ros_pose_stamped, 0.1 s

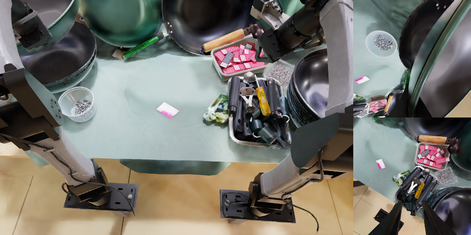R 326 -206 289, 35 20 -91, 57 -82 4, 42. L 344 392 284, 38 16 -91, 67 63 39, 4. Camera -123 -7 711, 50 4 -86, 6 -100 -1
right_pose: {position: {x: 0.3263, y: -0.2059, z: 0.2889}, orientation: {x: -0.933, y: -0.293, z: -0.204, w: 0.045}}
right_gripper: {position: 0.0424}
left_pose: {position: {x: 0.3437, y: 0.3923, z: 0.2838}, orientation: {x: 0.402, y: 0.892, z: 0.153, w: 0.142}}
left_gripper: {position: 0.0045}

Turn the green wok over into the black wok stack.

right_pose: {position: {x: 0.3263, y: -0.2060, z: 0.2889}, orientation: {x: -0.933, y: -0.293, z: -0.204, w: 0.045}}
right_gripper: {position: 0.0417}
left_pose: {position: {x: 0.3409, y: 0.4205, z: 0.2905}, orientation: {x: 0.381, y: 0.892, z: 0.222, w: 0.101}}
left_gripper: {position: 0.0000}
